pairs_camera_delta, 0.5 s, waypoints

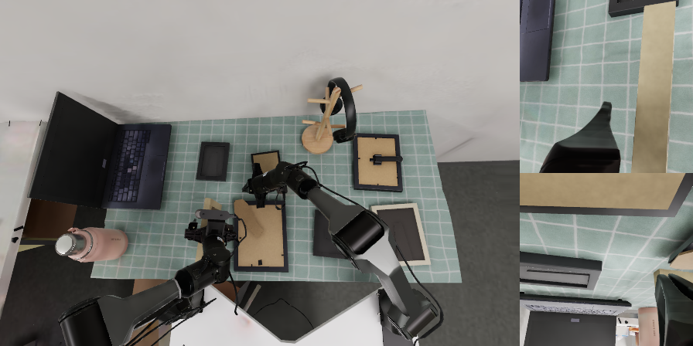R -46 57 854, -59 24 77, 12 97 -22, 0. L -159 158 778, -29 -24 93, 94 13 33, 77. Camera 893, -9 -27 -96

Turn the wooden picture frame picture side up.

R: position x=+8 y=-11 z=+1 rotation rx=+1.3 ry=+0.6 rz=+0.9 | L: position x=+22 y=-2 z=+11 rotation rx=+0.7 ry=+5.4 rz=-0.4 grip=-22
